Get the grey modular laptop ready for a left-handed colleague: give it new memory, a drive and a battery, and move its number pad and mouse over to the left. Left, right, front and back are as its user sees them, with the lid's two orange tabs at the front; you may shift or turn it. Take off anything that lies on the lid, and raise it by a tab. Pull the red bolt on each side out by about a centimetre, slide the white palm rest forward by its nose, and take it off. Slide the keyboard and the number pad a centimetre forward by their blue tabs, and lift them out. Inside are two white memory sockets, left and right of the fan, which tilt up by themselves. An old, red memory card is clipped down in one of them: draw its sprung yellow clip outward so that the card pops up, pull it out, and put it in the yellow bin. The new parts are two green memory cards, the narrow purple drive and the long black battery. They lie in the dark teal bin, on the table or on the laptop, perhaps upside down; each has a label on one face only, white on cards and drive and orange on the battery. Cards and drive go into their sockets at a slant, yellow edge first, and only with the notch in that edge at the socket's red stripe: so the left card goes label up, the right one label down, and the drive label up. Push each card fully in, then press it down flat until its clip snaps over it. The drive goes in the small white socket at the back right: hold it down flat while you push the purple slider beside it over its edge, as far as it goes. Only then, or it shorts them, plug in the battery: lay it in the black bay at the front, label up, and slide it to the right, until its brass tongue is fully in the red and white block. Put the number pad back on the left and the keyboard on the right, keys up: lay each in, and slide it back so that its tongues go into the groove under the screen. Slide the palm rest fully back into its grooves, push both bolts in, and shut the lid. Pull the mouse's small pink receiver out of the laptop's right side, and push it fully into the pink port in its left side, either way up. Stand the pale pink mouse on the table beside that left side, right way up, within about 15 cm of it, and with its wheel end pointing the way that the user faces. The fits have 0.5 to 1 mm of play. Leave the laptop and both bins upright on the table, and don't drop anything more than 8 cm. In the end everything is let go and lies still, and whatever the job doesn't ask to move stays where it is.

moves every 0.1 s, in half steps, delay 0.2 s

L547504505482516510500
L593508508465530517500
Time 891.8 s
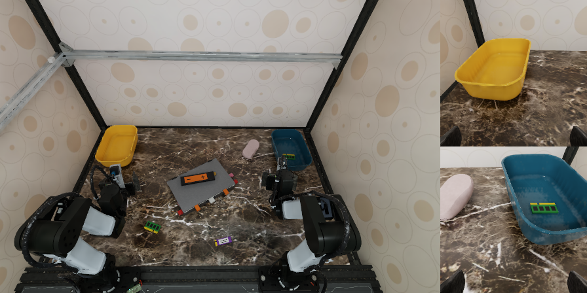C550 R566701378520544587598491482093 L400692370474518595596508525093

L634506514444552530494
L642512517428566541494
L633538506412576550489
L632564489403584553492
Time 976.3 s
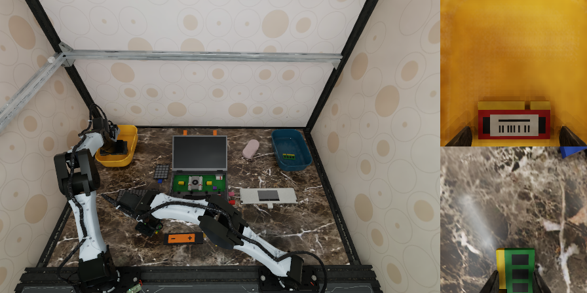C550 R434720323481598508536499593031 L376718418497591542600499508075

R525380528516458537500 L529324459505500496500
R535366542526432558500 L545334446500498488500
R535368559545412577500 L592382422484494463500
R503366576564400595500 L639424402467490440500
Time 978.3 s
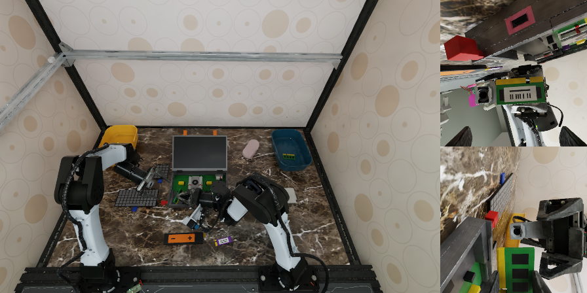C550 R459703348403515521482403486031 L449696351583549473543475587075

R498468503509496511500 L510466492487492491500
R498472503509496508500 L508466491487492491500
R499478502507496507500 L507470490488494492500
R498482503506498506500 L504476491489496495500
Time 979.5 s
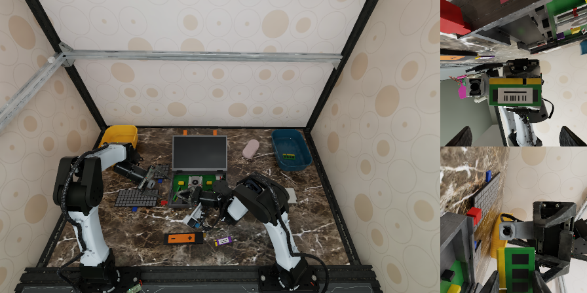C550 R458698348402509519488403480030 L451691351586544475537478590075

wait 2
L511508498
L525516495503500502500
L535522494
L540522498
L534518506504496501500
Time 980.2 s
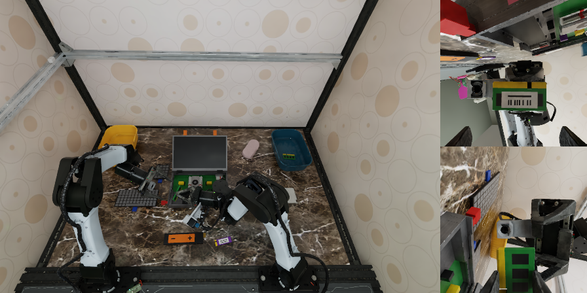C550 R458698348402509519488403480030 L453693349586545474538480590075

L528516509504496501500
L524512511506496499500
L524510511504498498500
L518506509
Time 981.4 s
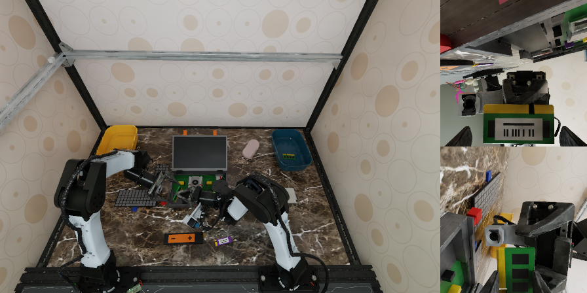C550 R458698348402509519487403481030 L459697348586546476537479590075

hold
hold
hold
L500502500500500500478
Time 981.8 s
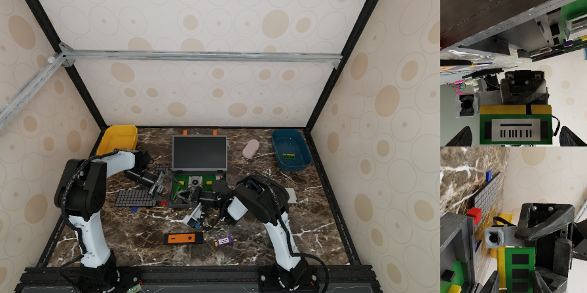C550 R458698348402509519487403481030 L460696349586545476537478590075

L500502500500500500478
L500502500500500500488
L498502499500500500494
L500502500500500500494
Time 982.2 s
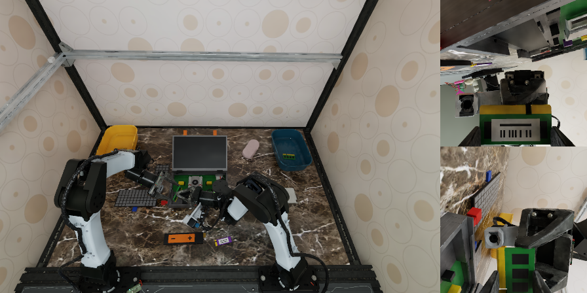C550 R458698348402509519487403481031 L460696349586545476537478590059

L498502499500500500495
L498502499500500500505
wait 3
R500500500500500500515
R500500500500500500515
R500498500500500500511
hold
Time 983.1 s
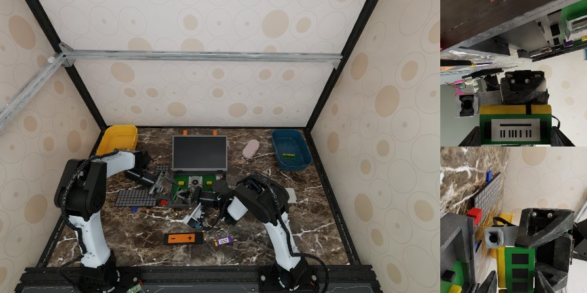C550 R458698348402509518487403481044 L460697348586545476537478590059

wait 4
R522494495
R544488491
R584470488496504499500
R610456486491506499500
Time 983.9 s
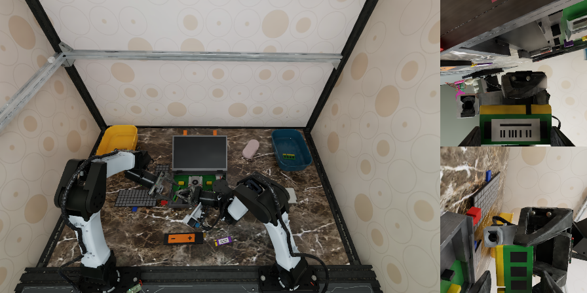C550 R460697349402509519487403481045 L460697348586545476537478590059

R637454518459528497500
R652464550427548498500
R667492574396566498508 L498490506513508502500
R673520583376576502508 L498480511527516503500
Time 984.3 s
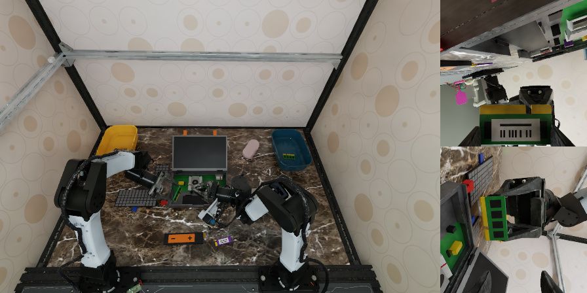C550 R481684353406509532488401491045 L460697348586545476537478590059

R676550585363586508508 L495484523559538508500
R677560588360592516505 L491492532587558514500
R679562589365600524507 L489506536604576516500
R682562584371606528500 L485518533609588519500
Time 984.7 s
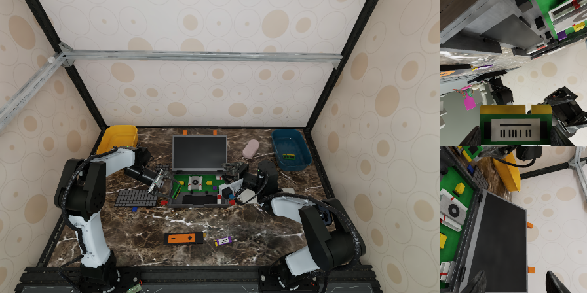C550 R510678369424526559503410544057 L459693352583551476547459578059

R684566578380610533506 L481530533611596520500
R683570575385614537500 L478534533610602522500
R685584572390620540506 L475536538607608523500
R683586568396624542505 L476536544606614524500
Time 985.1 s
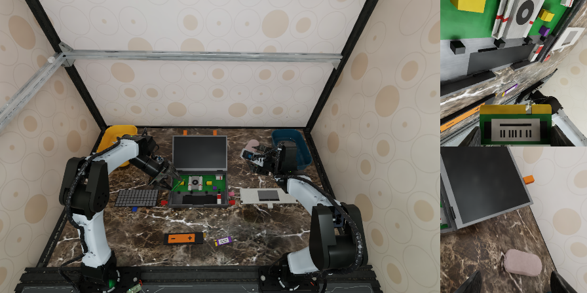C550 R535677385451548573542439568063 L459694357571566476570435530059

R683586563406630541507 L475538548602618527500
R683584560414634539500 L474538550599622527500
R667590548425624534505 L474538557596626529500
R647594535434612528500 L474538564593628530500
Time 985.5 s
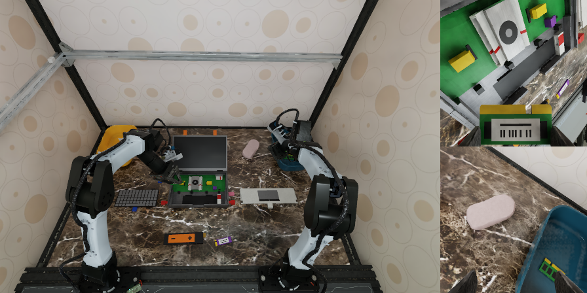C550 R568682405486574566591483538072 L458698361551584480570447452059

R601610507448578521500 L477538568585622532500
R565618488461550512500 L478534567576612531500
R530598472471526507500 L486532561559588527500
R513566480481512504500 L495530554548566522500
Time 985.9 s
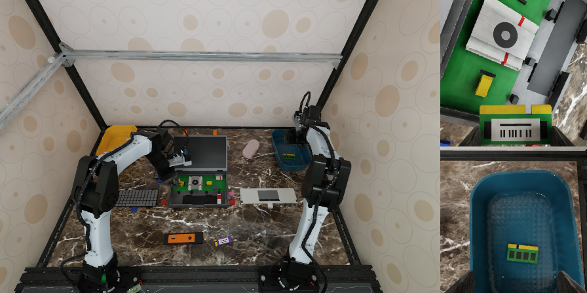C550 R588692413503586550600499496075 L455703366533594489530479407059

R504546486486506503500 L506532545532542516500
R502542487487502501500 L513534535523524513500
R500542488487502501500 L517536528518512509500
R500542488488500500500 L518536527514506507500
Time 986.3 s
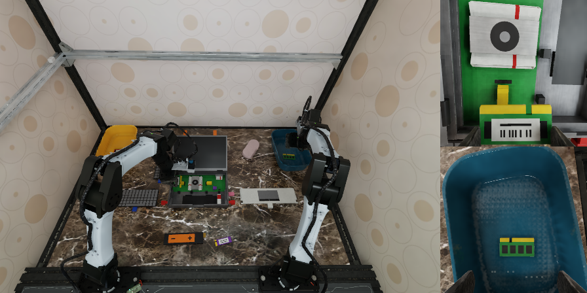C550 R590695412504588547600501491075 L456707369525597495505494400059

R499540490488500500500 L512526522513502506500
R499530490491500499500 L503520521510500507500
R500518493493500500500 L497512519510500507500
R501506496 L497510519508498505500
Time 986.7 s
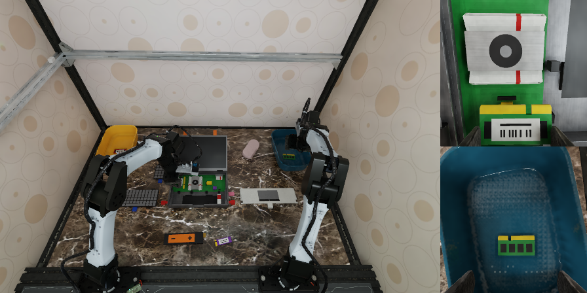C550 R590699411504590544599501490075 L459711370525597497502497400059

L496510517508500505500
L496510517507500507500
L497510515506500506500
R501496503 L499508509
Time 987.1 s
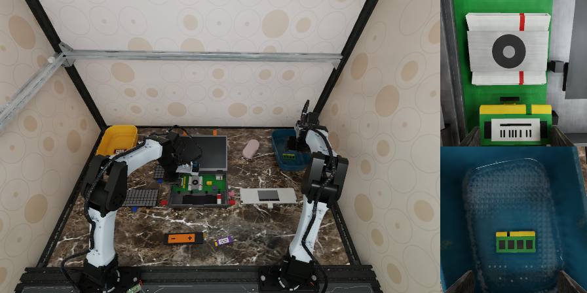C550 R590701410504591542599500490075 L459711371524597499502498400059

R501496503 L500500507
R501496503 L501494506
R501496503 L502494504
R501496503 L503494502
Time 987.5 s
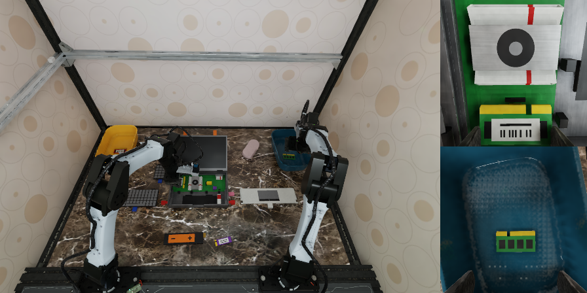C550 R590701410504591542599501490075 L458713372521598500502499400059

R501496503 L503494502
R501496503 L503494502
R501496503 L502494504
L502494504
L501494503
L502496501
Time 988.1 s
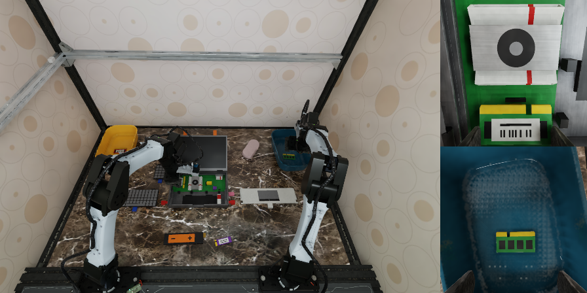C550 R590700410504591542599500490075 L458713372521598500502500400059

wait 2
L506500499
L508502498
L514504497
L517506497
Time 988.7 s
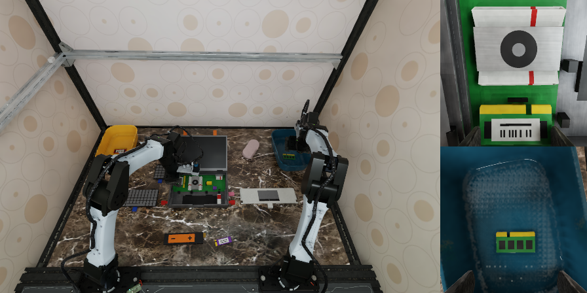C550 R590700410504591542599500490075 L459712372522598501502500400059

L516508498
L516512498
L509512501
L506512502
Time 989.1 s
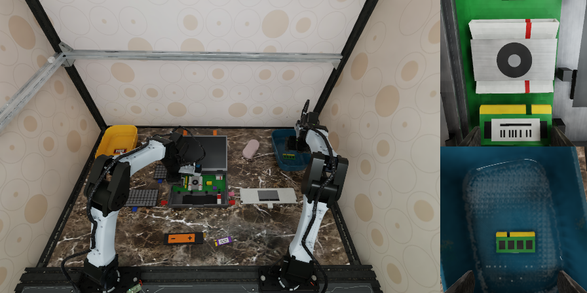C550 R590700410504591542599500490075 L461712372522598501501500400059

L503512502
L503510502
L502510504
L502510501
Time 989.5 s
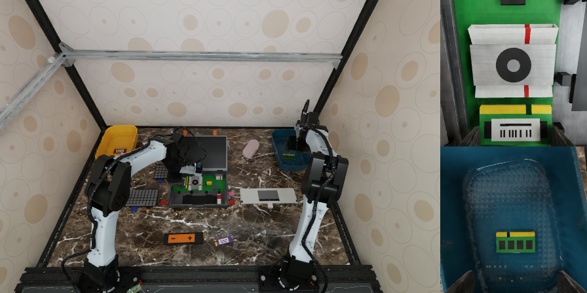C550 R590700410504591542599500490075 L462712372522598501502500400059

L502510501
L502506501
hold
hold
hold
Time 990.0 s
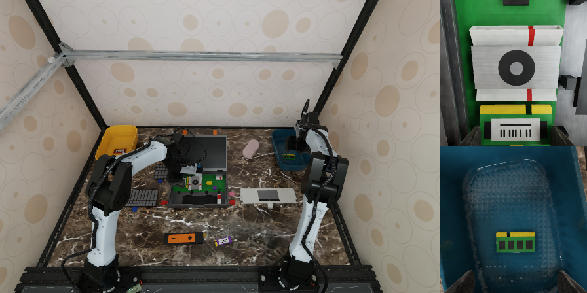C550 R590700410504591542599500490075 L462713372522598501502500400059

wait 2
L502500497
L505502496
L508502496
L509502497
L509504497
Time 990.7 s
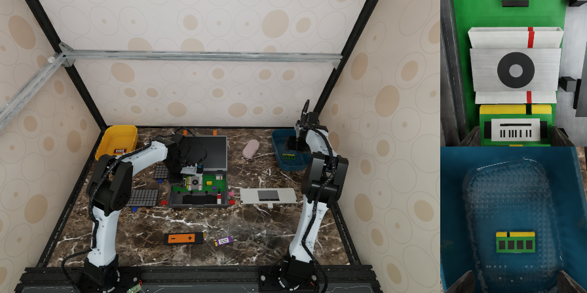C550 R590700410504591542599500490075 L463714372522598501502500400059

L512504496
L514504497
L517504497
L518504498
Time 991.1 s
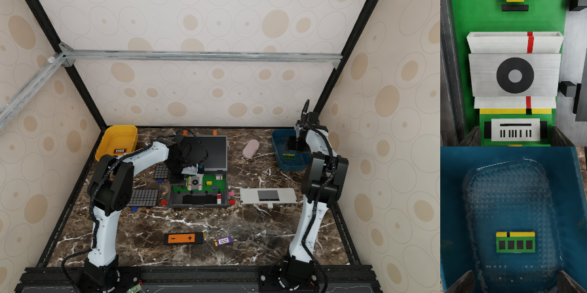C550 R590700410504591542599500490075 L464714372521598501502501400059

L517502499
L514500500
L513500499
L513500499
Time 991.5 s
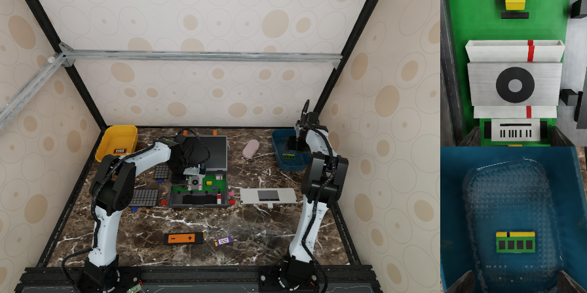C550 R590700410504591542599500490075 L465715372521598501502500400059

L513500499
L513500499
L513500499
L513500499
L513500499
L513500499
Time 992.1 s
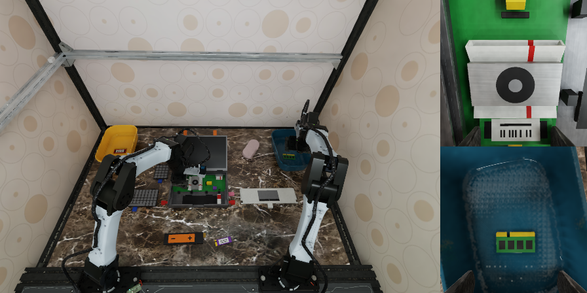C550 R590700410504591542599500490075 L465715372520598501502500400059

L510500499
L507502500501500484500
L502504501501502472500
L500506500502502461500
L500508500502502453500
L500508500502502453500
L500510500501502455500
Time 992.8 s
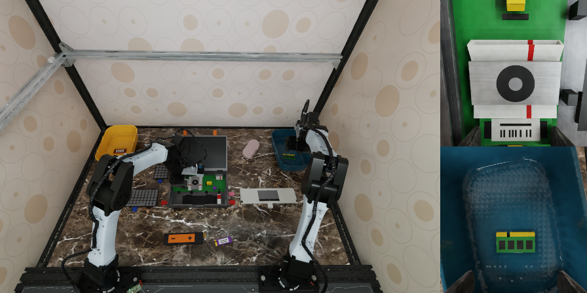C550 R590700410504591542599500490075 L465715372532595501503500400059

L500514500502502468500
L500518500503502478500
L500524500503500488500
L500530500503500492500
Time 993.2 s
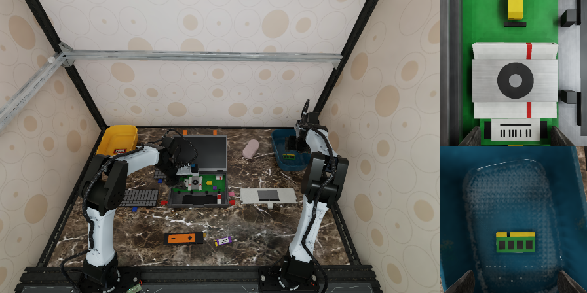C550 R590700410504591542599500490075 L465716372548588500502499400059

L500528500
L500528500
L500528500
L500528500
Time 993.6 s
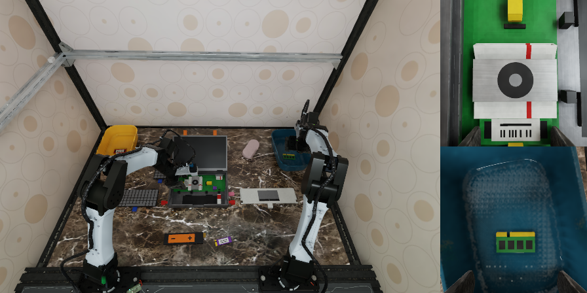C550 R590700410504591542599500490075 L465716372550587500502499400059

L500528500
L500528500
L500528500
L500528500
L497514501
L493500500
L493500500503500499514
L496500499503500499511
L494500498501500498507
L484502499
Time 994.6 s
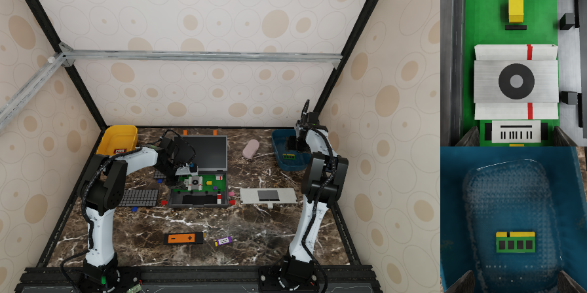C550 R590700410504591542599500490075 L466716372551586501502500400070

L479504498
L478504497
L479486496
L476466496
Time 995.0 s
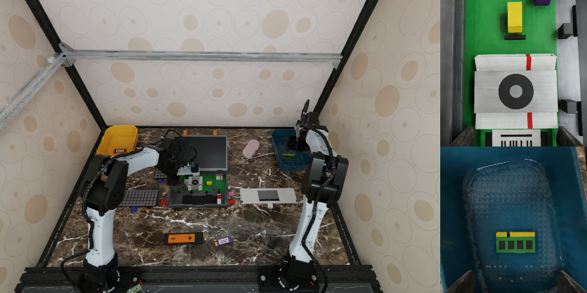C550 R590700410504591542599500490075 L467716372551586501501501400070

L475448491
L476430489501500503500
R501532506 L456420454503490509500
R501562510 L434422418502482516500
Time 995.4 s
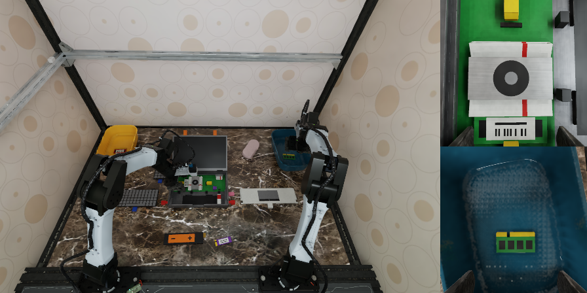C550 R590700410504591542599500490075 L464715371550586499503497400070

R501586510 L407442376497468529495
R499606504496498499500 L392468366495456537495
R499592502 L384490366492452541494
R501566503 L383500368494450542500
